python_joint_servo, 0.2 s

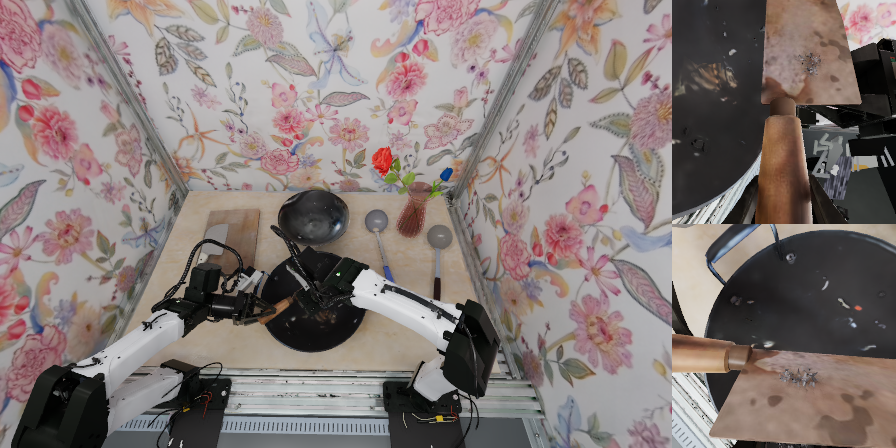R joints 56 87 73 -51 0 10, 204 -4 159, 24 35 -90, 72 -69 -7, 30. L joints -15 61 25 -12 70 -38, 165 97 153, -2 -97 -26, -11 -26 96, 33. Camera -124 -72 875, 64 0 -77, 1 -100 1
right.servo_j([0.978, 1.520, 1.276, -0.883, 0.003, 0.180])
right.gripper.move(0.030)
left.servo_j([-0.260, 1.058, 0.434, -0.210, 1.224, -0.664])
left.gripper.move(0.033)

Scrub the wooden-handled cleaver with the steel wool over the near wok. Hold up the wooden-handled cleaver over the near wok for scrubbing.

right.servo_j([0.929, 1.518, 1.284, -0.838, 0.001, 0.124])
right.gripper.move(0.000)
left.servo_j([-0.248, 1.026, 0.437, -0.321, 1.227, -0.598])
left.gripper.move(0.000)
